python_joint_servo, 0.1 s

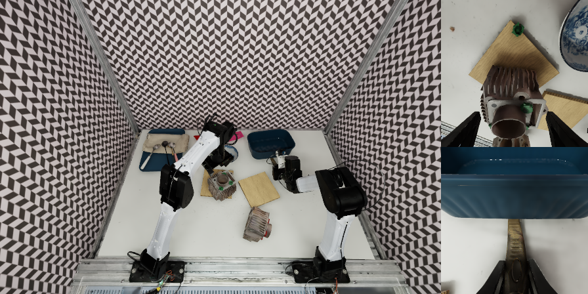R joints 9 114 48 28 -1 -1, 468 -224 14, 77 15 -62, 19 -98 0, 23. L joints -30 133 134 -91 0 -69, 381 79 131, -2 0 -100, 61 -79 -1, 82. Camera -115 61 899, 63 1 -78, 0 -100 -1
right.servo_j([0.162, 1.989, 0.845, 0.495, -0.022, -0.015])
right.gripper.move(0.023)
left.servo_j([-0.527, 2.324, 2.331, -1.586, -0.007, -1.206])
left.gripper.move(0.082)

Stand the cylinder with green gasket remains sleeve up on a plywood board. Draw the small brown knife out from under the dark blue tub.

right.gripper.move(0.009)
left.servo_j([-0.583, 2.231, 2.175, -1.515, -0.011, -1.238])
left.gripper.move(0.083)
